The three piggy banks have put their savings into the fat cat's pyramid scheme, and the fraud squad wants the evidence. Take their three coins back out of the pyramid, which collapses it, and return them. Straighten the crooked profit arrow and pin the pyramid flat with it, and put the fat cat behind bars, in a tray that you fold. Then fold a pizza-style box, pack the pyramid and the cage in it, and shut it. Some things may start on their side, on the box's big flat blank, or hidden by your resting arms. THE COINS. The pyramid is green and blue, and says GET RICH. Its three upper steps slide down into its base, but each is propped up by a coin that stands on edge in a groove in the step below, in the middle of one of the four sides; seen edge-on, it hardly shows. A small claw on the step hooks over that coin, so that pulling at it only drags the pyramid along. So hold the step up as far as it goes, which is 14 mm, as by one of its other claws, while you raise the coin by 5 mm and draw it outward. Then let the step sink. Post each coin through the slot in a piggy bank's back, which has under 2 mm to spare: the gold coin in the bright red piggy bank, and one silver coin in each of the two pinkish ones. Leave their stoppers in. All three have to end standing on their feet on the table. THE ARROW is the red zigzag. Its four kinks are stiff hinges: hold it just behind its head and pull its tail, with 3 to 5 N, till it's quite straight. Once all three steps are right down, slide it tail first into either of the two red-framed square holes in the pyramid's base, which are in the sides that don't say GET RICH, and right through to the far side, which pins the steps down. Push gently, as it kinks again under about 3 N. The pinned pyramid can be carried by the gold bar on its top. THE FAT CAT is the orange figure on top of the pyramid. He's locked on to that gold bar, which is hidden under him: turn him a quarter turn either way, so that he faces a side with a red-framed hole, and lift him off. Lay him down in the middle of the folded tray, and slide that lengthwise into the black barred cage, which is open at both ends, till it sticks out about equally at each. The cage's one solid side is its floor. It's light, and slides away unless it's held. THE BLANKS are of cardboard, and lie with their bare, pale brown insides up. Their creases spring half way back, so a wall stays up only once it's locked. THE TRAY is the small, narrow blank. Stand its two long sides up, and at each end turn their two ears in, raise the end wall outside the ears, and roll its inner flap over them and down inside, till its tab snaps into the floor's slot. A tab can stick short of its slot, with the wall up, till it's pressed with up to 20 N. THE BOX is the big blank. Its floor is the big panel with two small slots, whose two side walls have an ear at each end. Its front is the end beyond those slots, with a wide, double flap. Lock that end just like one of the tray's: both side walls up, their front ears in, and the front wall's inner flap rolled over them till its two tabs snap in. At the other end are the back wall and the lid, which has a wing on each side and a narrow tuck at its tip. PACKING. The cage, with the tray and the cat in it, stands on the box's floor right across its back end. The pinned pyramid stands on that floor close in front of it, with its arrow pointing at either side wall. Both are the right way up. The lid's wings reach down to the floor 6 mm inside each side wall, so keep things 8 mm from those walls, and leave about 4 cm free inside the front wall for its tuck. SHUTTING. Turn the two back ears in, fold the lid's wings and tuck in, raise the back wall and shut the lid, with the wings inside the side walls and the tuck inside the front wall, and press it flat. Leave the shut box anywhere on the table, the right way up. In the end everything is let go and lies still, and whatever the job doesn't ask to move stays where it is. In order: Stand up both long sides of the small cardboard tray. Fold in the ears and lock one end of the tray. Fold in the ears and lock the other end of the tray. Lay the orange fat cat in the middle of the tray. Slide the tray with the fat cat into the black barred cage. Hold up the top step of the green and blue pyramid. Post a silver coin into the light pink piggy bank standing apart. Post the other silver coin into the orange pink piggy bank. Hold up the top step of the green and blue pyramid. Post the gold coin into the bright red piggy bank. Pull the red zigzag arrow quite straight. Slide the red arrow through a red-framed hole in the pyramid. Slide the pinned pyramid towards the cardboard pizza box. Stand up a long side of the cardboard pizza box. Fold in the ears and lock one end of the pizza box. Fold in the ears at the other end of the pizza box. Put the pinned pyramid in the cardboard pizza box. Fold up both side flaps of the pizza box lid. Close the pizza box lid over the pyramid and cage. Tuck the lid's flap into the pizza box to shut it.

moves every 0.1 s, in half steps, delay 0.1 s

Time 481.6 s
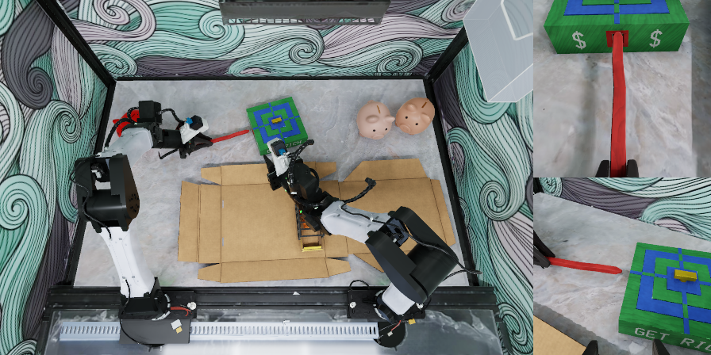C569 R501695345454534582587499549033 L454714365581554524529499404009

R504492515505508506500 L495520504498498507492
R504492515505508506500 L497520502498498507492
R504492515505508506500 L497520502498498507492
R504492515505508506500 L497520502498498507492
R504492515505508506500 L497520502499498506492
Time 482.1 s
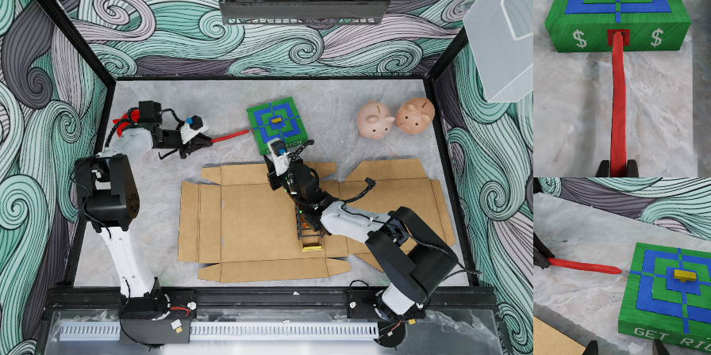C569 R501695345454534582587499549033 L454714365581554524530499404009

R503494513505508506500 L497520502499498506492
R503494510504506505500 L497520502496498505492
R502494506 L497520500496498505492
R501494504 L497520500496498505492
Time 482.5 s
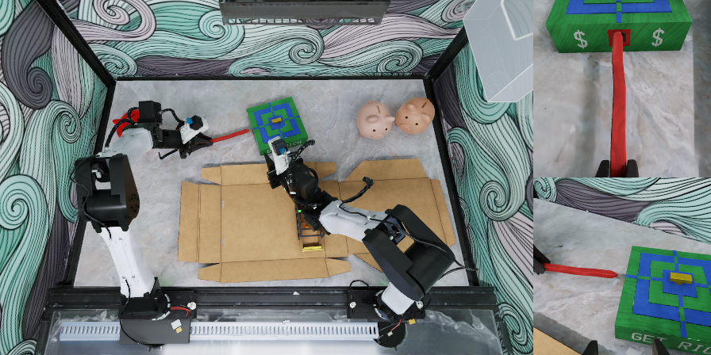C569 R501694346456532584588500547033 L454714365581554525530500404009

R501496504 L497520500496498505492
R500496503 L497520500496498505492
L497520500496498505492
L497520500496498505492
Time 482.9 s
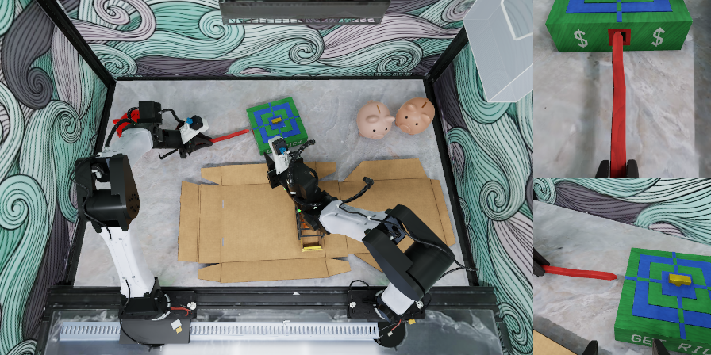C569 R501694346456532584589500546033 L453715365580554525530499405009

L497516500
L498510501
L498504501
hold
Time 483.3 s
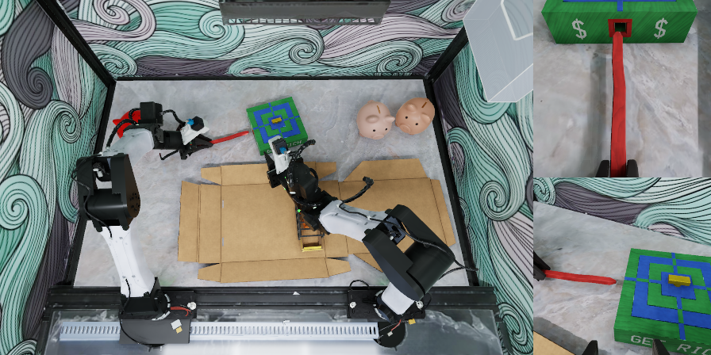C569 R501694347456532584589500546033 L453716365579556525530499405009

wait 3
L506502501501500502509
L512502503
L517504502500500503500
L520504502
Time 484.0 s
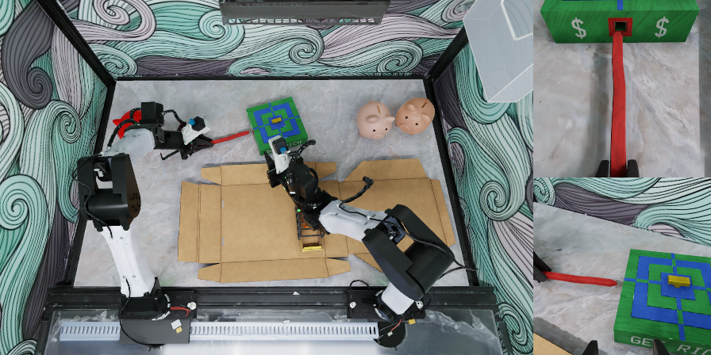C569 R501694347456531584589500546033 L455717366579556524530499405010

L521502504
L518500506
L515500506
L513500507501498502500
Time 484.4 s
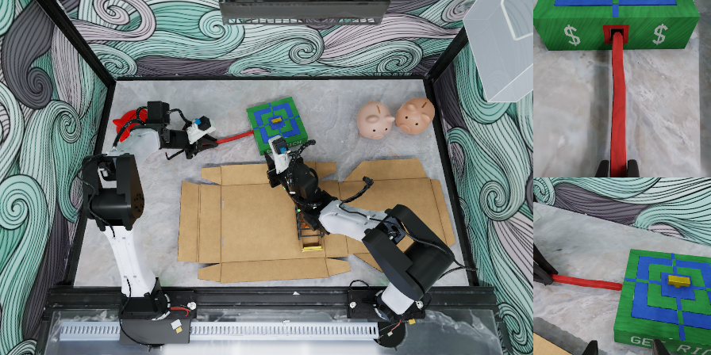C569 R501694347456531584589500546033 L458717366578557524530499405010

L515500509
L516498511502498503500
L511498507
L505498506
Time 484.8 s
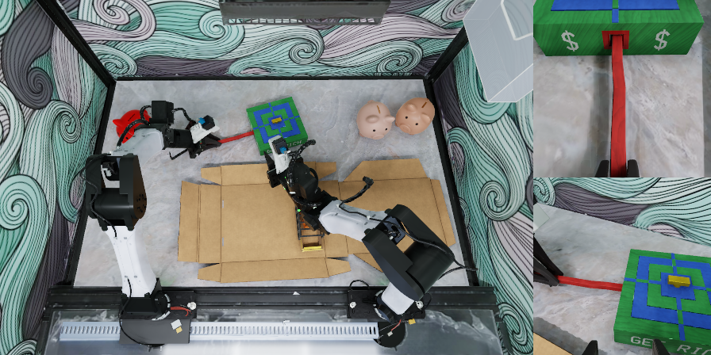C569 R501694347456531584589500546033 L461717366578558524530499405010

L499498506
L498498504
L498500504
L498500504
L498500504
L498500504
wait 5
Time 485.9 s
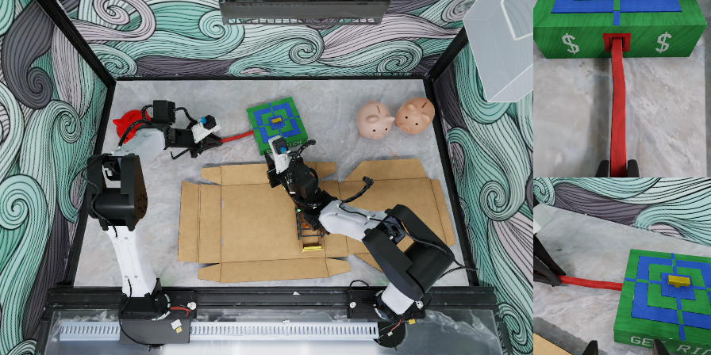C569 R501694347456531584589500546033 L461717367578558525531500405010

hold
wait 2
L511498504503500500500
L525498509505500504500
L536498510506500505500
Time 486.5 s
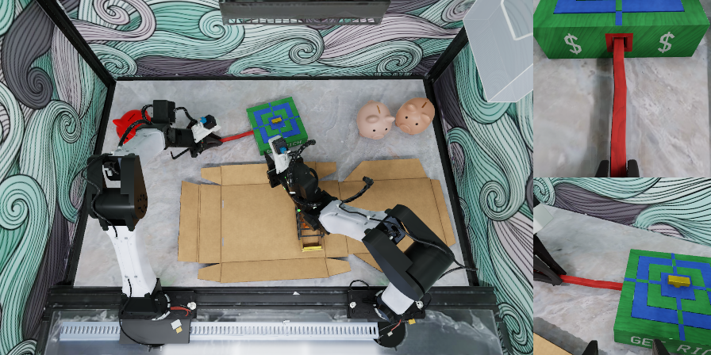C569 R501694347456531584589500546033 L461717368577558526531501405010

L541498511506500505500
L543498512508500504500
L537496515509498505500
L538496516511498507500
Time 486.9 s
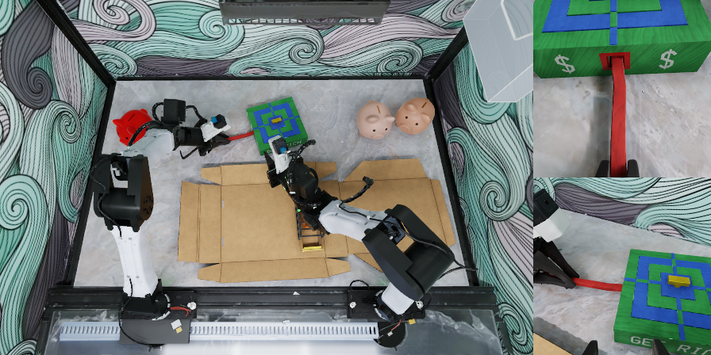C569 R501694347456531584589500546033 L468717369575560527530505405010

L538498516511498507500
L525498513508498504500
L523496513509498505500
L521496511509498505500
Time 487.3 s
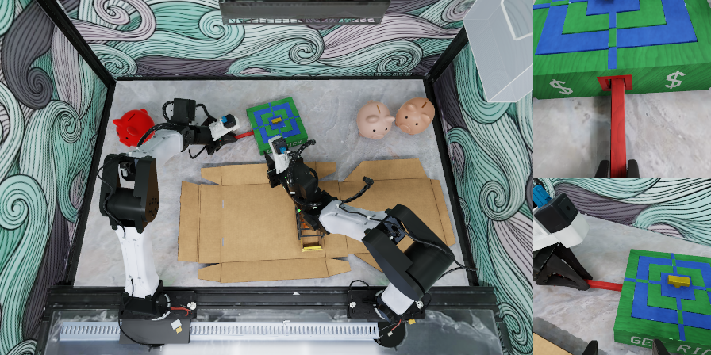C569 R501694347456531584589500546033 L473717371573561530530510405010

L524496512509498505500
L517496509508498504500
L515496509507498502500
L513496507507498502500
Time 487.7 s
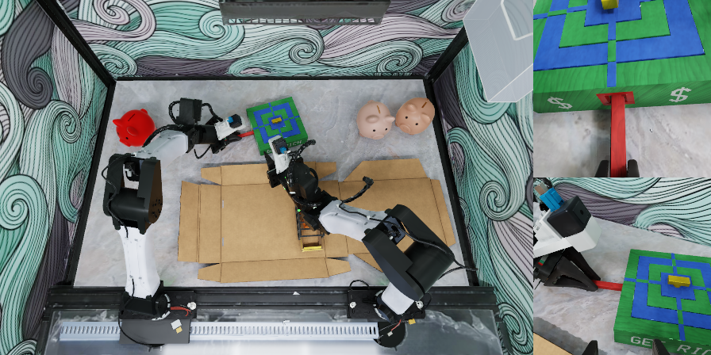C569 R501694347456531584589500546033 L476717372572562532530514406010

L516496508508498504500
L519498508508500504500
L516498508508500504500
L509498505
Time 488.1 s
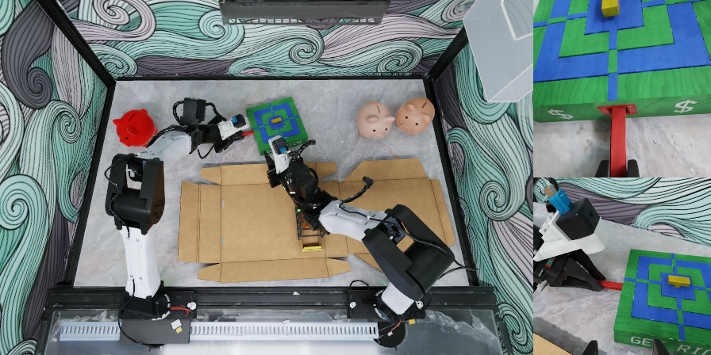C569 R501694347456531584589500546033 L478717373570562534531517406010

L504498505
hold
hold
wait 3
L501498502500500500516
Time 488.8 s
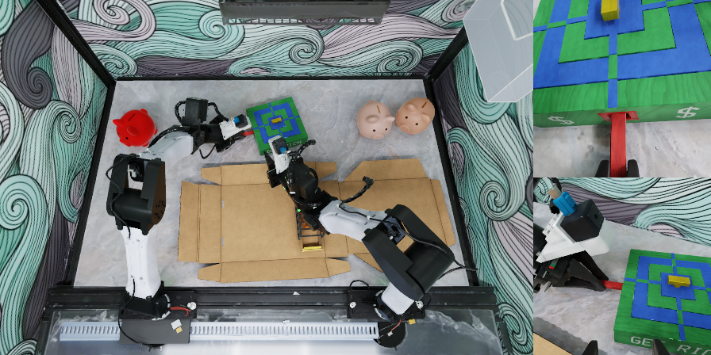C569 R501694347456531584589500546033 L479717373570563535531518407010

L501498502500500500516
L502498499500500500510
hold
hold
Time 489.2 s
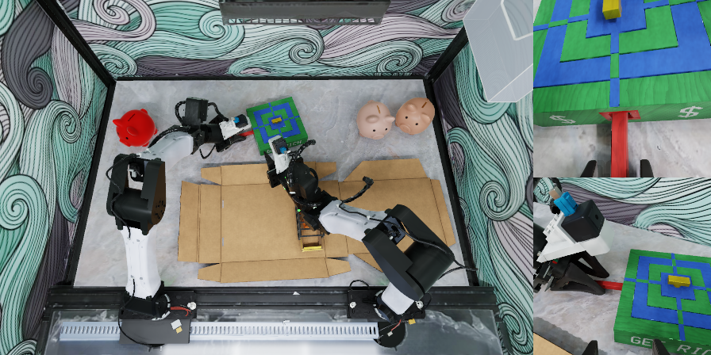C569 R501694347456531584589500546033 L479717373569563536531519407025

hold
L502498499499500498525
L502498499499500498525
L502498499499502498514
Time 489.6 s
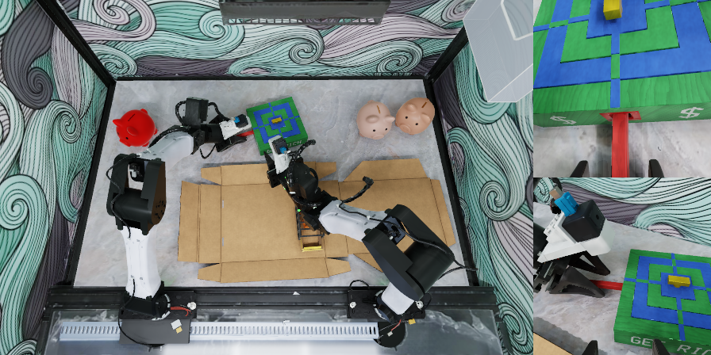C569 R501694347456531584589500546033 L479717373569563536531519407049

hold
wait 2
L461500480483504488500
L419502461467506477500
L407500456467506477500
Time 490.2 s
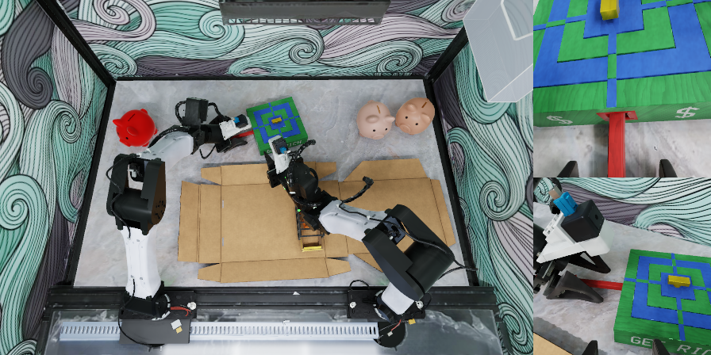C569 R501694347456531584589500546033 L477718371571562532530513406050

L406498461474504480500
L433496463482506484500
L454498460485510487500
L459510461490512497500
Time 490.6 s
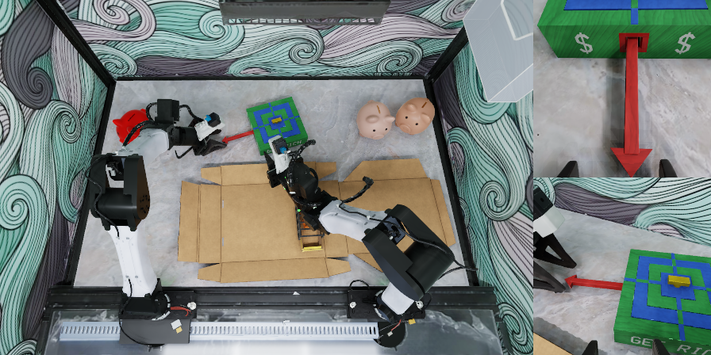C569 R501694347456531584589500546033 L461718369575561527534501406050

L450520465495510509500
L461516480499506508500
L480508490502504506500
L494506492
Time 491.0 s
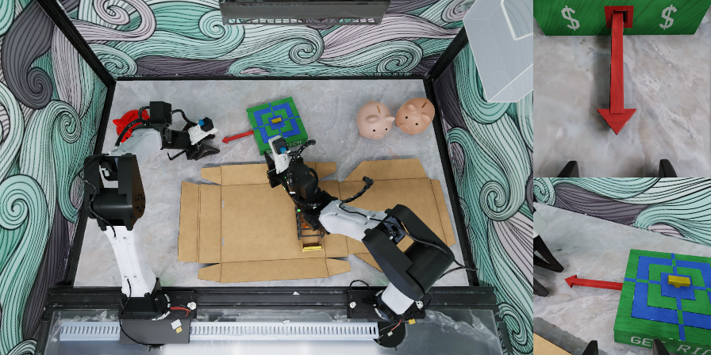C569 R501694347456531584589500546033 L456720366574563525531500405050

L497504492
L494504492
L495504494
L495504494
L495502494
L495502494
L495502494
L495502494
L495502494
L495502494
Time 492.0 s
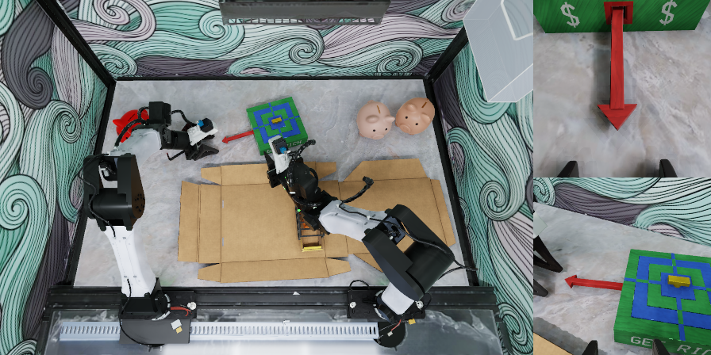C569 R501694347456531584589500546033 L456720366574563525531501405050

L495502494
L495502494
L498500494
L499500496
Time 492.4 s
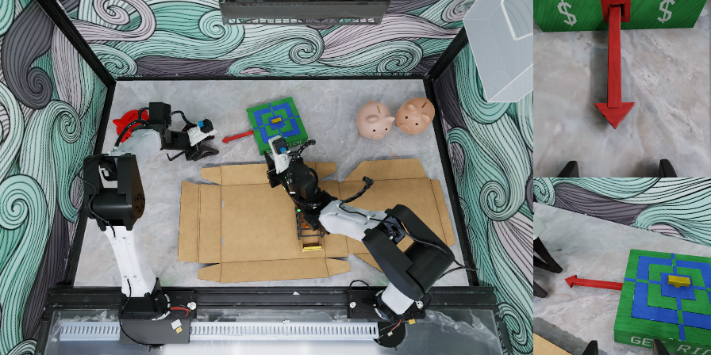C569 R501694347456531584589500546033 L456720366574563524530501405050

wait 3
L499500496
hold
hold
L507498502500500500481
L513496507502500503481
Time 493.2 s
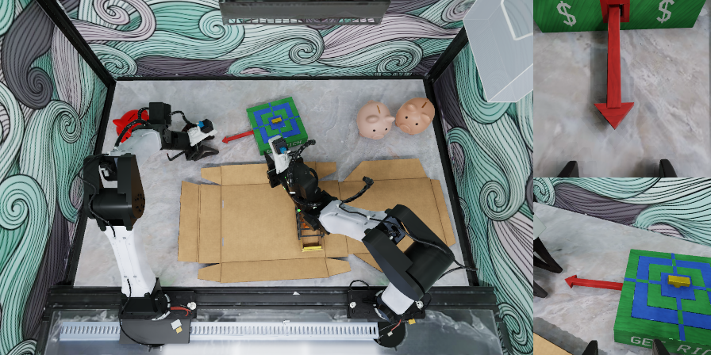C569 R501694347456531584589500546033 L456720365574563524530501405042

L517498512504500505470
L518496516506498505480
L532496521508498507489
L538496526509496508500
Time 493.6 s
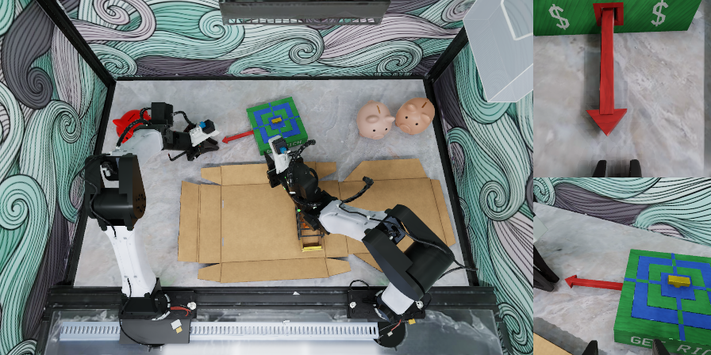C569 R501694347456531584589500546033 L458720365574563523529502404012

L547494527509496508500
L549494528510494510500
L549494530512492509500
L549494530513492510500
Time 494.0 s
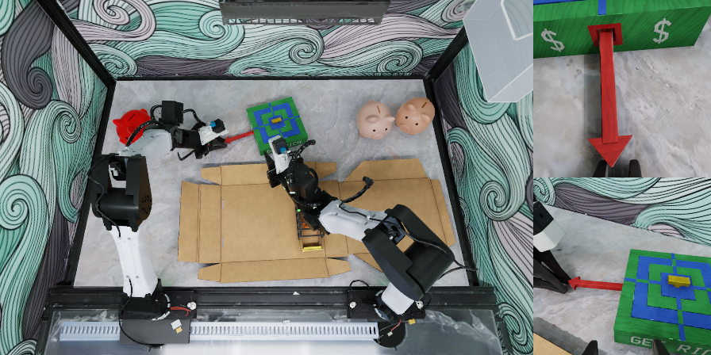C569 R501694347456531584589500546033 L464720367572564525527507404012

L546492530513492510500
L545492528513490510500
L547492527514490512500
L548490529517490512500
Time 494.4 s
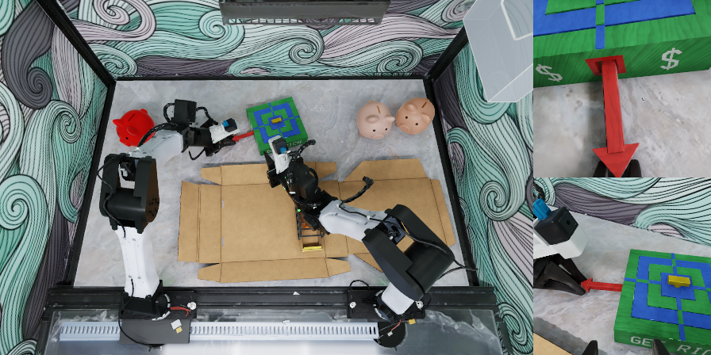C569 R501694347456531584589500546033 L472720370569566530528515405012

L549490528518490514500
L549490528518490514500
L550490525519488515500
L551488523519488515500
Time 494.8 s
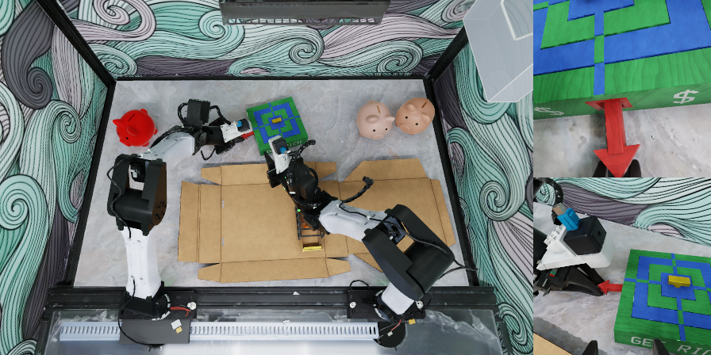C569 R501694347456531584589500546033 L479720373563568537528525407012

L538488519514488512500
L523490513509490505500
L500492503498494497500
L485494497493498491500
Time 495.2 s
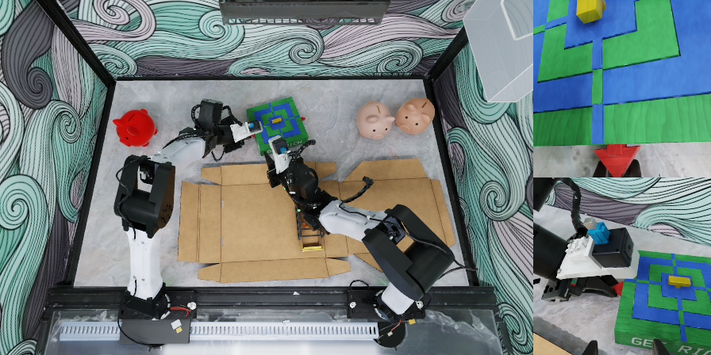C569 R501694347456531584589500546033 L483720374558569543528532410012

L477494493487500487500
L477494487485502487500
L476496486485502487500
L480496488487502490500
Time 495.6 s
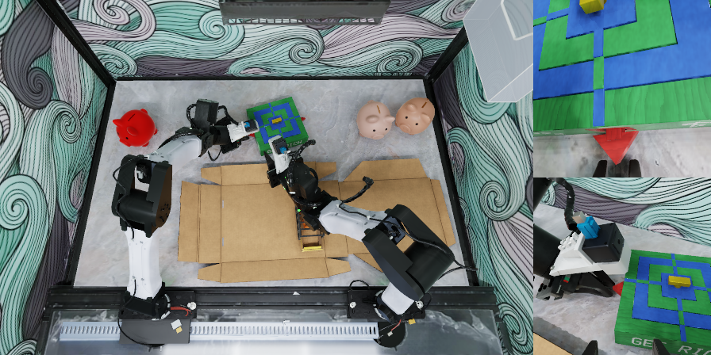C569 R501694347456531584589500546033 L481720373562568539529526408012

L483496488487502490500
L487496490491502492500
L490498497494500495500
L496500505499496498500
